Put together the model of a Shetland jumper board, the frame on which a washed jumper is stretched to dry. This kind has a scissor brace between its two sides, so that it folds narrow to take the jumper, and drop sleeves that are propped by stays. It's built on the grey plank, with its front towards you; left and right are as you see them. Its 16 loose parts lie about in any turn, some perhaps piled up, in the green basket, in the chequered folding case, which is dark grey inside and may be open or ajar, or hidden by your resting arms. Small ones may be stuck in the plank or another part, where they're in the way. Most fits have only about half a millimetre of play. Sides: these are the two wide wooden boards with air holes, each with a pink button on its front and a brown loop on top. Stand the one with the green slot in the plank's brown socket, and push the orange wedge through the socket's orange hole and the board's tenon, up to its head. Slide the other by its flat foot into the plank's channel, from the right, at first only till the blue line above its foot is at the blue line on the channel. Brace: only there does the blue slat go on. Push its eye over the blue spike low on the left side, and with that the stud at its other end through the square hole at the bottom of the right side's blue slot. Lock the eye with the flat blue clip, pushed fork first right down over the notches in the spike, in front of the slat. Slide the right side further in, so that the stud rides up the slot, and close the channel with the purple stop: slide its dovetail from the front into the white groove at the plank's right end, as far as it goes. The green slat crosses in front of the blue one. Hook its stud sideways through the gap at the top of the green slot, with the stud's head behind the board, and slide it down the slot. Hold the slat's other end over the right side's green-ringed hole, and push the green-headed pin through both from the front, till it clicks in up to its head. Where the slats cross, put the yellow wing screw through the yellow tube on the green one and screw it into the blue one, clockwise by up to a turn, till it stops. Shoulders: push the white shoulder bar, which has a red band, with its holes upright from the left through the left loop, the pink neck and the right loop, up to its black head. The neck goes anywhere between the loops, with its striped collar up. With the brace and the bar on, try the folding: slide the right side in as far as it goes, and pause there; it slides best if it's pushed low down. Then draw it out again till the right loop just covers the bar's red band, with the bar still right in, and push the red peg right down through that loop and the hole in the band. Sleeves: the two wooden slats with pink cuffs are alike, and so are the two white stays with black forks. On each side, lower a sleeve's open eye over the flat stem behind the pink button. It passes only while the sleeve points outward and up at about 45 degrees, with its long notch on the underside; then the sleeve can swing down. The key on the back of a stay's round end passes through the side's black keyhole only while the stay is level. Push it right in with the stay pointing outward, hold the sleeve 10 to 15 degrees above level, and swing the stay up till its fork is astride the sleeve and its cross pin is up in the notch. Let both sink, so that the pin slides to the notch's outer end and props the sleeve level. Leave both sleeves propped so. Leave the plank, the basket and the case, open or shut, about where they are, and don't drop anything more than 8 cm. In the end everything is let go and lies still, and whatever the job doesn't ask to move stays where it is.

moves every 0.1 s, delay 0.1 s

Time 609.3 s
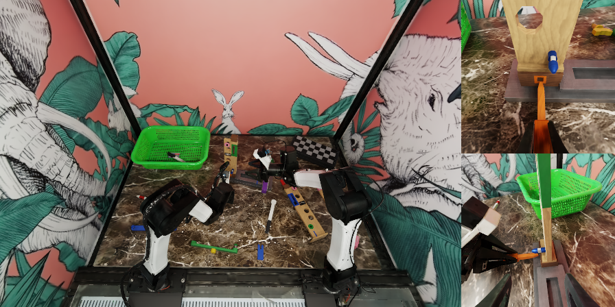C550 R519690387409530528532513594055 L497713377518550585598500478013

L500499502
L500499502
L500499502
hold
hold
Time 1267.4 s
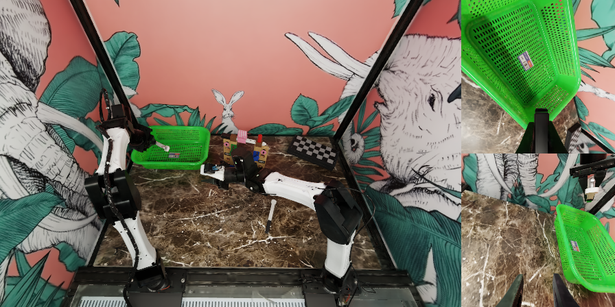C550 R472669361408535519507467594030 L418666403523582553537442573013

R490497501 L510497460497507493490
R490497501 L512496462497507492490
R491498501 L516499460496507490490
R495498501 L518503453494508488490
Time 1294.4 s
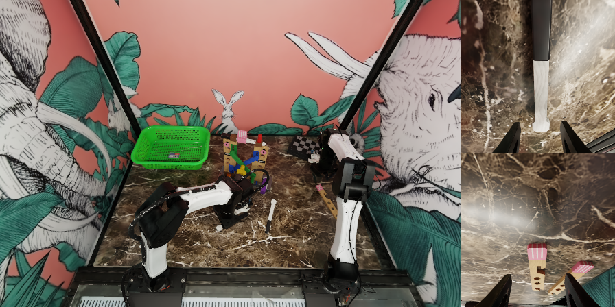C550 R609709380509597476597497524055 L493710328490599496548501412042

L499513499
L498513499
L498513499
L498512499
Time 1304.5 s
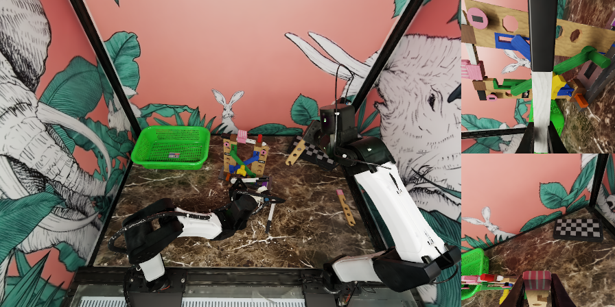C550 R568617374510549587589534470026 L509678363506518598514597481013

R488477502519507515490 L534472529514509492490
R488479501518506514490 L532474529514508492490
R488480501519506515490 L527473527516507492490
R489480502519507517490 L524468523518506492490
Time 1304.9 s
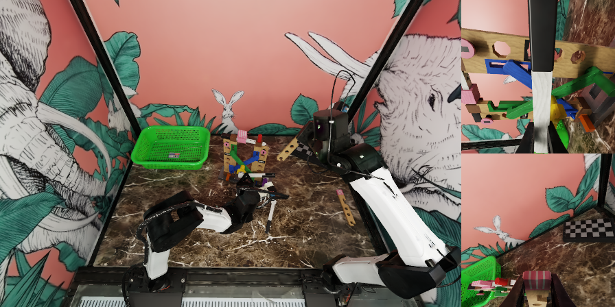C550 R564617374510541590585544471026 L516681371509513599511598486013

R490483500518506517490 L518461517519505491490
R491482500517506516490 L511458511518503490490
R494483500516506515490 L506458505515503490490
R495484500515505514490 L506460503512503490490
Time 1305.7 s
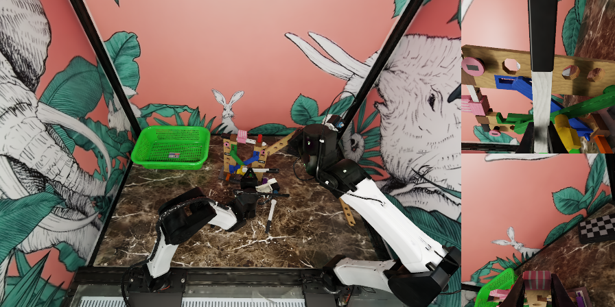C550 R559621375510529595574562473026 L519678376510501599512599498013

R498490501512503511490 L505475502507503493490
R499488501511502509490 L503481501505502494490
R500487501510502508490 L502487499504501496490
R502488501509502508490 L501491499502501497490
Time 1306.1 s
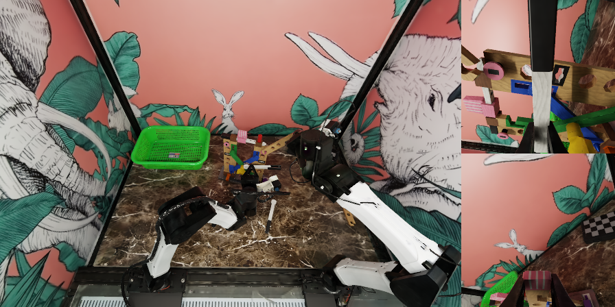C550 R558624376510525596570567475026 L521673377512495599517599503013

R503489502508502507490 L500494499
R503490502508502507490 L500497499
R502488500507501506490 L499497500
R502487500507501505490 L499498500
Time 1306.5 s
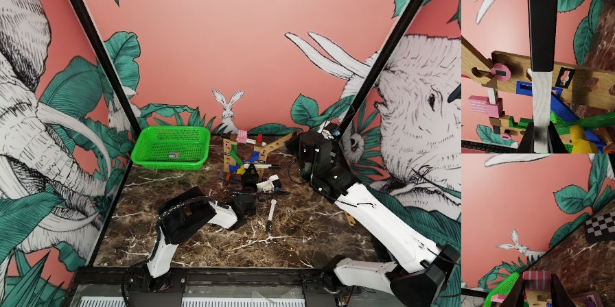C550 R558625377510524597569569476026 L521672377513494599518598503013

R502485499507501505490 L499498500
R502485499507501505490 L499498500
R503486499506501505490 L499498500
R503486499506501504490 L499498500
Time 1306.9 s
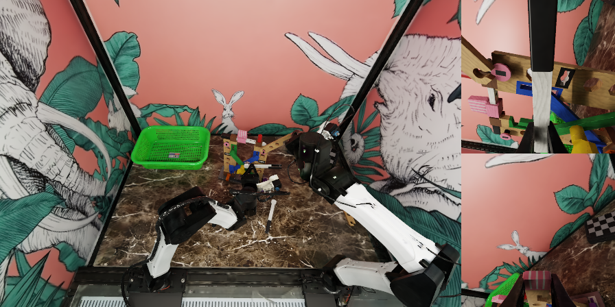C550 R558625377510523597568569476026 L521672377513494599518598503013

R503487499505501504490 L499498500
R502491499504501503490
R501496500
L500502500
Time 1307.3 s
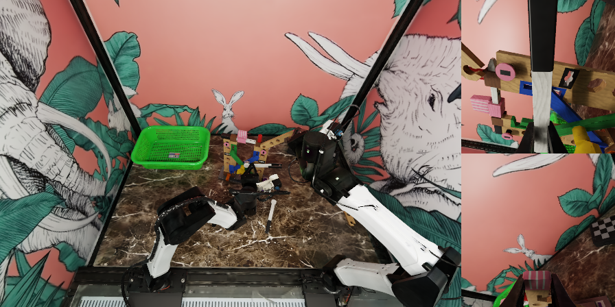C550 R558621377510518598565573480026 L521671376513494599519598504013

R500502500 L500502500
R500503500
R500503500
R500503500
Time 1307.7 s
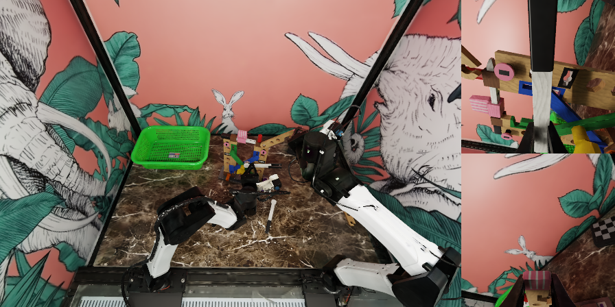C550 R559621377510518598565574480026 L521671377513494599519598503013

R499502500
R499502500
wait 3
R500502501
R501502501
R501504501
R501505502499500499490
R501505502
R501503502
R501503503
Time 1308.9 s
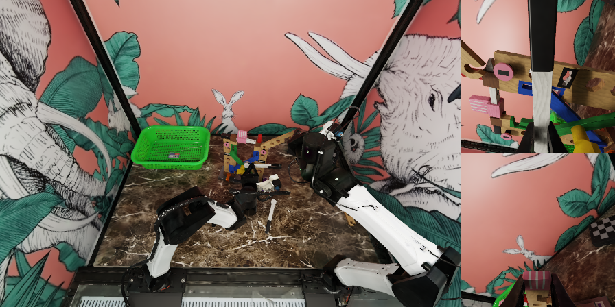C550 R559622377511519598565573479026 L521671377513494599518598503013

R500503503
R500502503
R499502504
R500502504
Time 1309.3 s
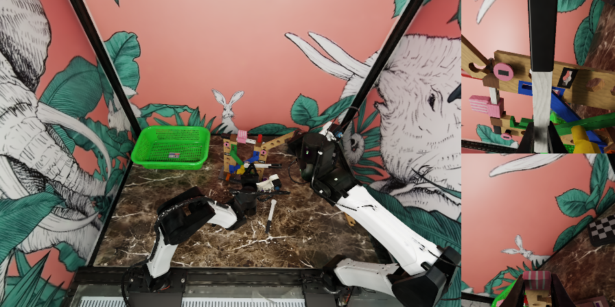C550 R559623377511519597565572478026 L521671377513494599518598503013

R499502504
R499502504
R498501504
R498501505
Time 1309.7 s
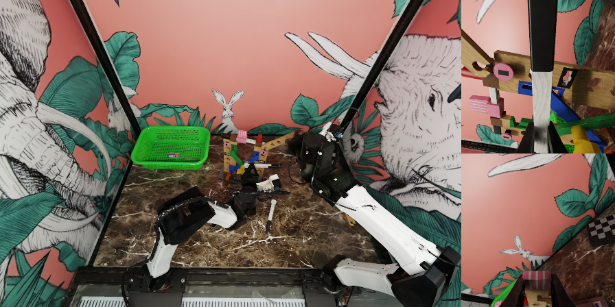C550 R560624377512519597565572478026 L521671377513494599518598503013

R498502505
R498502505
R497502504
R497501504
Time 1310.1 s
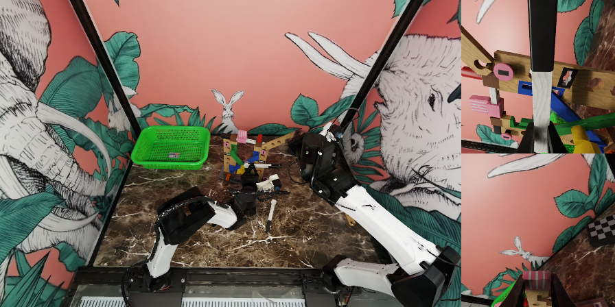C550 R560624377512519597565573478026 L521671377513494599518598503013

R497501504
R497501504
R497501503
R497501502
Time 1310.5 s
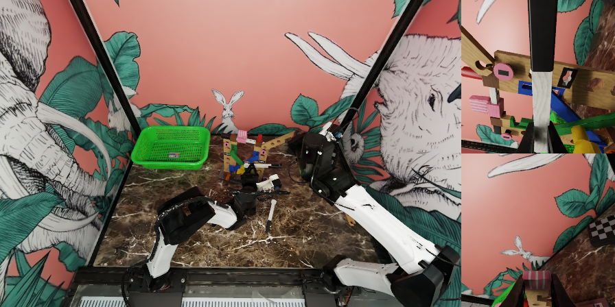C550 R560624378511519598565573478026 L521671377513494599518598503013

hold
hold
hold
hold
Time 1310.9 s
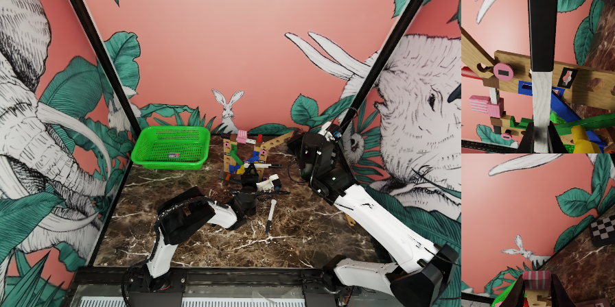C550 R559625378511519598565573479026 L521671377513494599518598503013

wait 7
R501501500
R501501500499500499490
R502502500
R502502500
R502503500
R501504499
R501503499
R501503499
R500502499
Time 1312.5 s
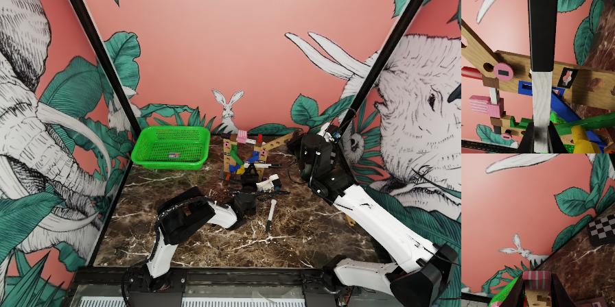C550 R559626378511520597566572478026 L521671377513494599518598503013

hold
hold
R501497499
R501497499
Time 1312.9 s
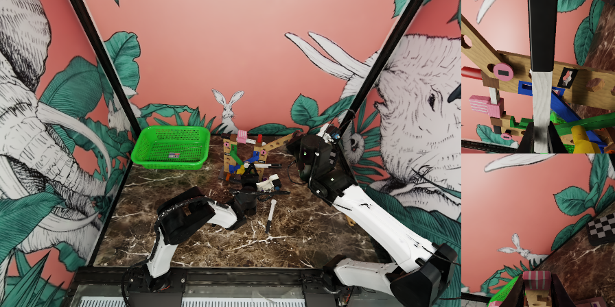C550 R559627379511520597566572478026 L521671377513494599518598503013

R501497499
R501498499
R501498499
R501498499
R501497499
R501497499
R501497499
R500498499
hold
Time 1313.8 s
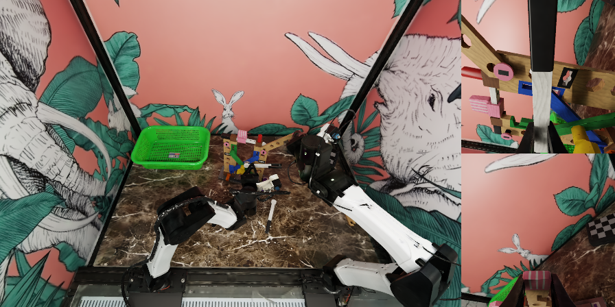C550 R560627378511520597566572478026 L521671377513494599518598503013

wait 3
R499503500
R498505500
R498507500
R498506500
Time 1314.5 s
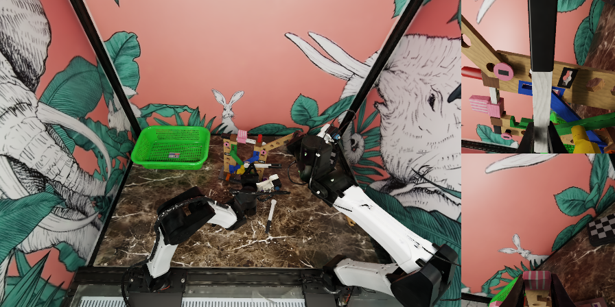C550 R560627378511519598566572478026 L521671377513494599518598503013

R499504500
R500503500
hold
hold
hold
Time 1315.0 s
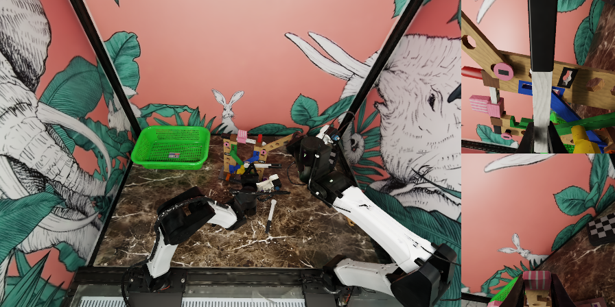C550 R559628379511519598566572478026 L521671377513494599518598503013

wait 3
R500503500
R499506500
R499506500
R499505500
R499503499
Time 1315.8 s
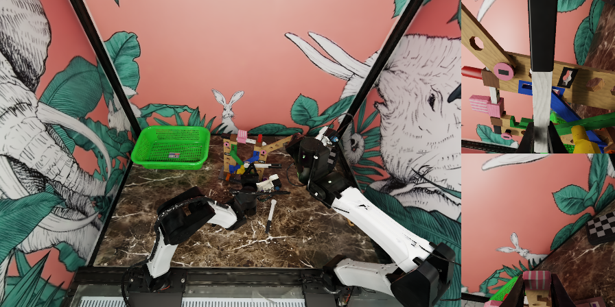C550 R559630379511520597566572478026 L521671377513494599518598503013

R499503499
R499503499
R499502499
hold
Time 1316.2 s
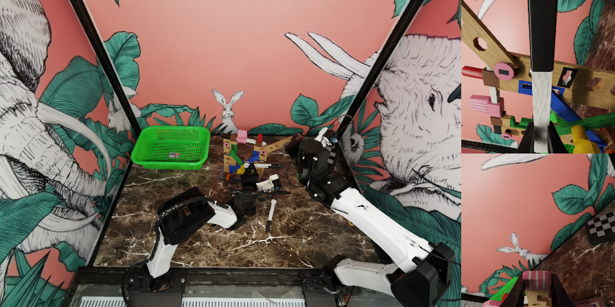C550 R559631379511519598566572478026 L521671377513494599518598503013

hold
hold
hold
hold
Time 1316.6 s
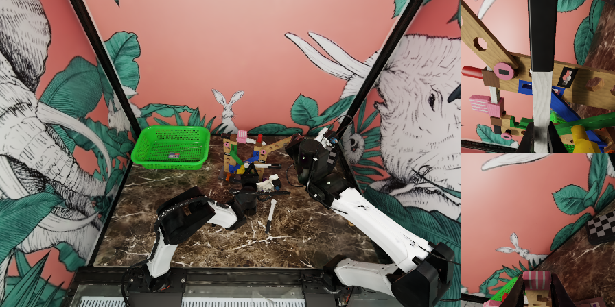C550 R559631379511519598566572478026 L521671377513494599518598503013

hold
hold
hold
R502503500500500502490
R504504500500500503490
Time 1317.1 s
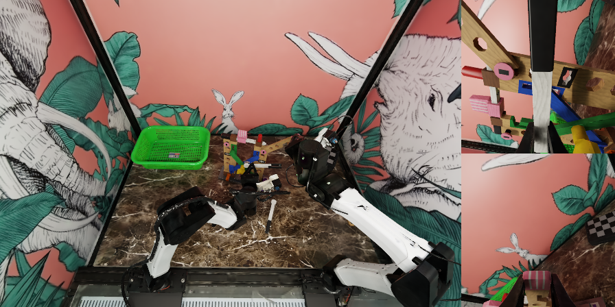C550 R559631378511519598566572478026 L521671377513494599518598503013

R505505500501500504490
R505506501500499505490
R505508501501499507490
R507509501501499508490
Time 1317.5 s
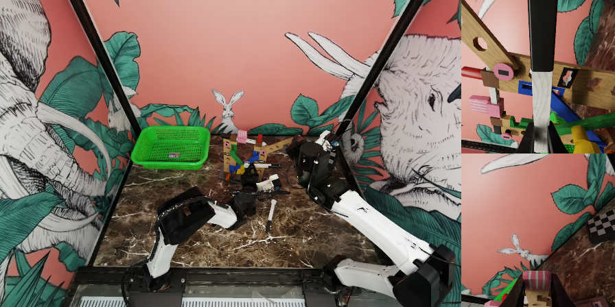C550 R560632378511518598563575479026 L521671377513494599518598503013

R507509501502499508490
R506509501501498508490
R505509501501498508490
R505509501501498508490
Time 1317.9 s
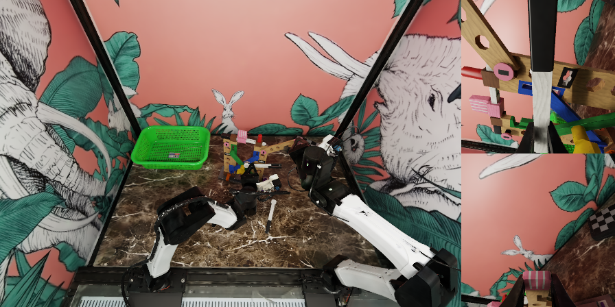C550 R562635377510517598556580481026 L521671377513494599518598503013

R504507501501498506490
R503505502500499504490
R501502502
R501502502
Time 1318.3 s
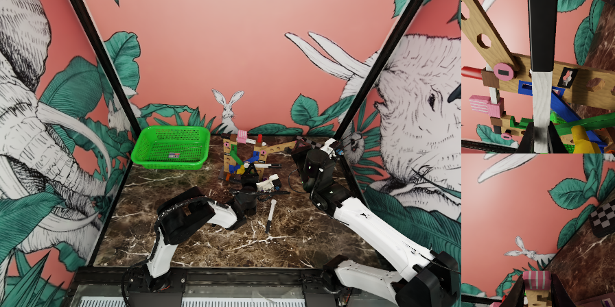C550 R563636377509516598551584482026 L521671377513494599518598503013

R501501502
R501501502
R501501502
hold
hold
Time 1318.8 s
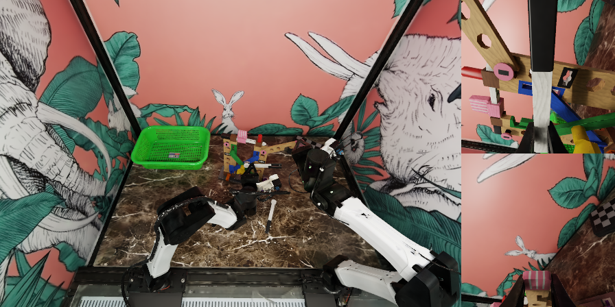C550 R564637377508516598551584482026 L521671377513494599518598503013

hold
hold
R504507499502500506490
R507514498504500512490
R509520497505499517490
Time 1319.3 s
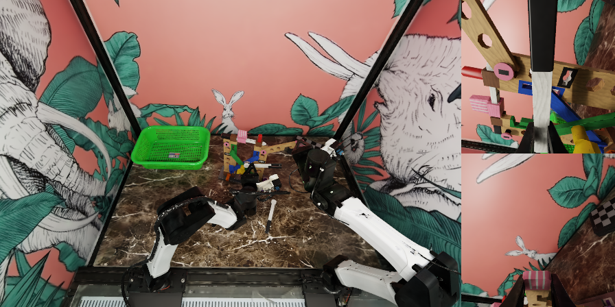C550 R564638377508516598548586483026 L521671377513494599518598503013

R508521496505499517490
R505515498504499513490
R503513498504499511490
R502512498503499509490
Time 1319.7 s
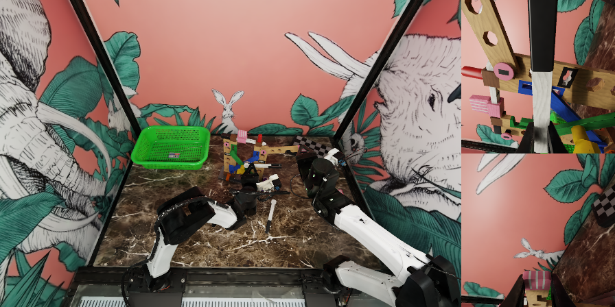C550 R567643376505512599533593487026 L521671377513494599518598503013

R503511498503499508490
R502510498503499508490
R501508498502499506490
R501508498502499506490
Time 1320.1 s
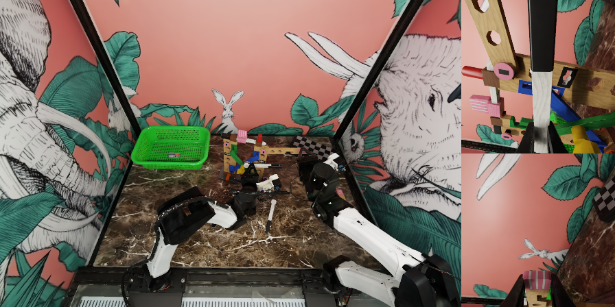C550 R568647376504510599525596490026 L521671377513494599518598503013

R501508499502499506490
R501508499502499506490
R500505499502500504490
R500503499
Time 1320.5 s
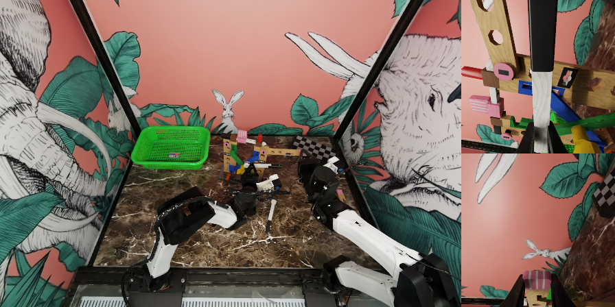C550 R569649376503509600519598491026 L521671377513494599518598503013

R499501500
hold
hold
hold
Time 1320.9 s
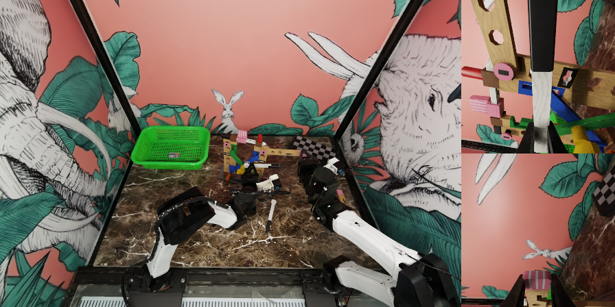C550 R569649376503508600518598491026 L521671377513494599518598503013

hold
hold
hold
hold
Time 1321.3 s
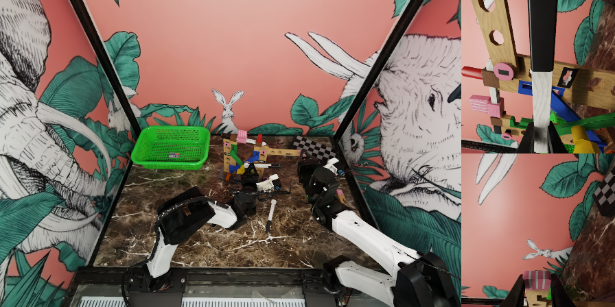C550 R569649376503508600517598492026 L521671377513494599518598503013

hold
L503505488499499503490
L507508476498498506490
L507511464498498510490
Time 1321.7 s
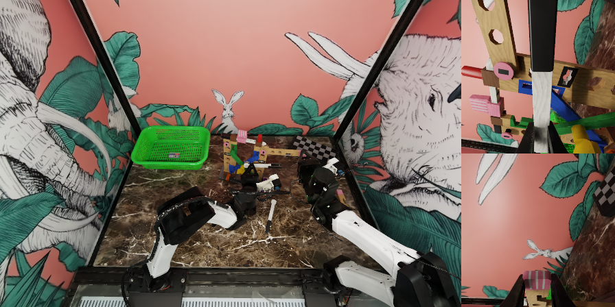C550 R569649376503508600517598492026 L521672376512495599518598503013

L508512455498498513490
L508508464500500513490
L509503475501502512490
L513501491502505510490
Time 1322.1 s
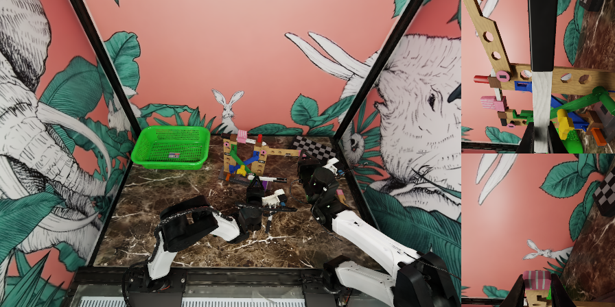C550 R569649376503508600517598492026 L525675363515497599506600502013

L516502502501508509490
L519504515501509506490
L522506523500509504490
L521509523499508503490
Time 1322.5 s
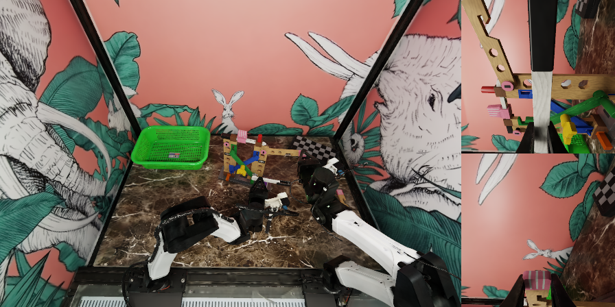C550 R569649376503508600517598492026 L528673363520496598502600504013

L519517521498507504490
L517522517497506505490
L516521516497505504490
L514519515497504503490
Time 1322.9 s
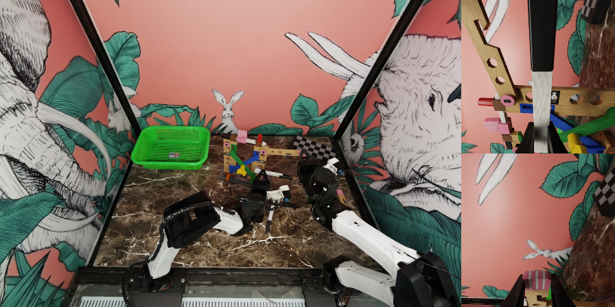C550 R569649376503508600517598492026 L531672370523495597502600505013

L512518511497504503490
L511518509497504503490
L510518509497503503490
L510518511497503503490
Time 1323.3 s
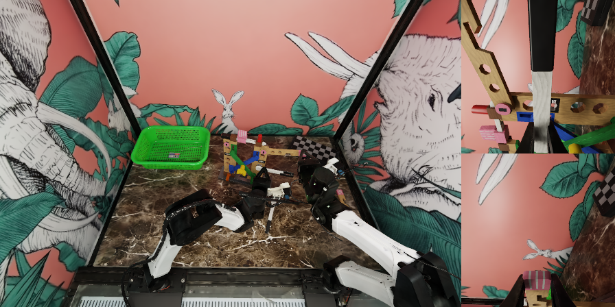C550 R569649376503507600517598492026 L533673373524495597502600505013

L509517512497503503490
L509517510497503503490
L508518506497502503490
L508518503497502503490
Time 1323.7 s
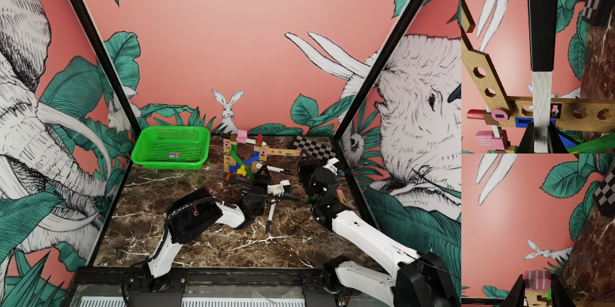C550 R569649376503507600517598492026 L533672376525495597502600505013

L508519502497502503490
L508518502497502503490
L508518502497502503490
L506516501497502502490
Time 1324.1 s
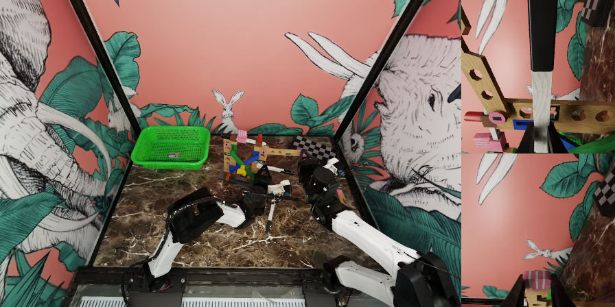C550 R569649376503507600517598492026 L534674377525496597501600504013

L504509500
L502502500
hold
hold
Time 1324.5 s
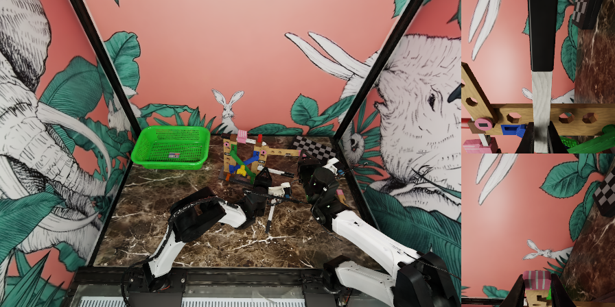C550 R569649376503507600517598492026 L535677377527498596499600502013

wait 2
L500499501
L500500503500498500490
L500500504
L499501505500497500490
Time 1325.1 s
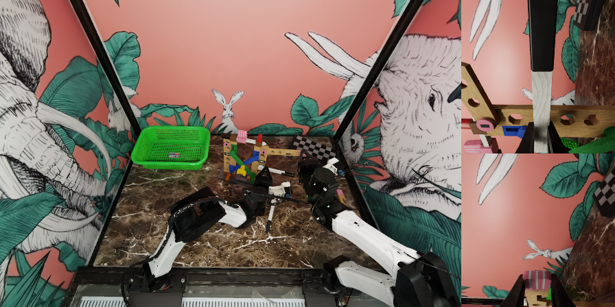C550 R569649376504507600517598492026 L536677377527498596501600502013

L498503504499497501490
L497504504499497501490
L496503504499497501490
L496504504499497501490
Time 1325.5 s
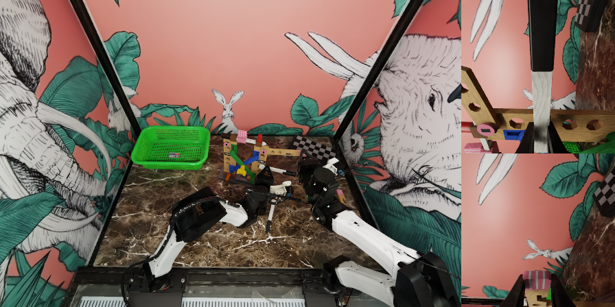C550 R569649376504507600517598492026 L537676378527498596501600502013

L496504504499497501490
L496504505
L496503505
L496503505
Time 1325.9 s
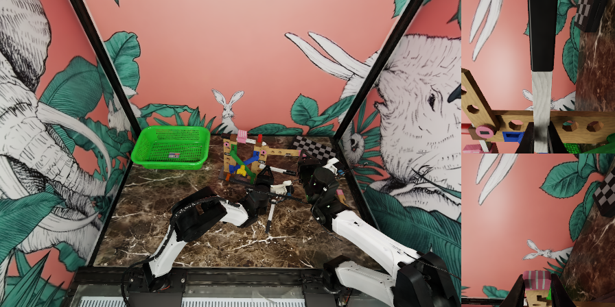C550 R569649376504507600517598492026 L537676378527498596501600502013

L495503504
L495503503
L495504502
L496504502
L496503502
L497503501
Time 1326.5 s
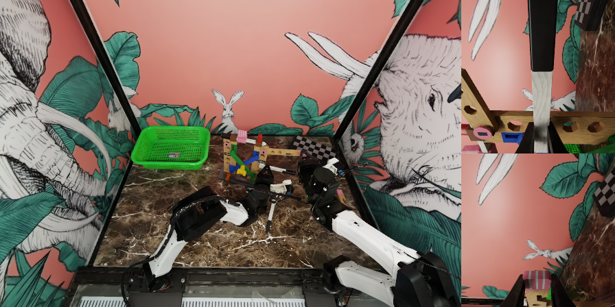C550 R569649376504507600517598492026 L537677379525498597500600502013

L498501501
hold
hold
hold
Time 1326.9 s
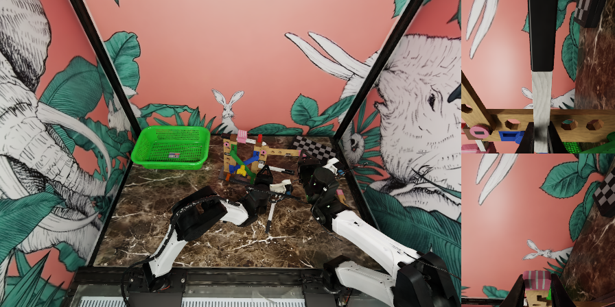C550 R569649376504507600517598492026 L536677379524499597500600501013

L500500501
L500500502501500500490
L500500503
L501499503
L501496503
L502494503
L502494504
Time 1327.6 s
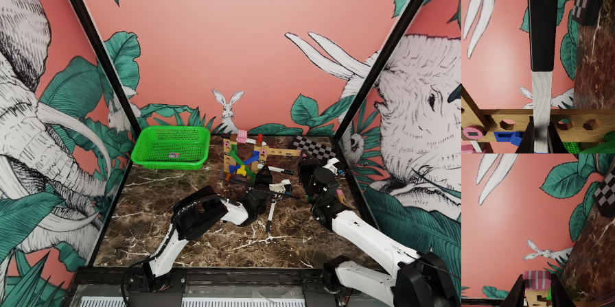C550 R569649376504507600517598492026 L536678380524499597499600501013

L502494505
L501495504
L501495504
L501495504
L501495504
L501495504
L501495504
L502495503
L501495503
L501495503
L502495503
